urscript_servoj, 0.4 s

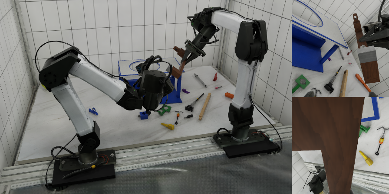R joints 11 92 95 -82 -34 38, 287 -152 244, 5 58 -81, -38 -74 -55, 12. L joints -94 71 31 28 -66 -50, 132 -5 231, 88 -46 -8, -31 -71 64, 55. Camera -759 259 685, 85 -19 -49, -22 -98 0
servoj([0.1970, 1.5977, 1.6559, -1.4317, -0.5959, 0.6548]) # right
rq_move(222) # right
servoj([-1.6340, 1.2323, 0.5478, 0.4930, -1.1578, -0.8645]) # left
rq_move(102) # left

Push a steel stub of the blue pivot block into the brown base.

servoj([0.2185, 1.5696, 1.6366, -1.3732, -0.6426, 0.7222]) # right
rq_move(255) # right
servoj([-1.6142, 1.2751, 0.5995, 0.6490, -1.1002, -0.7931]) # left
rq_move(103) # left
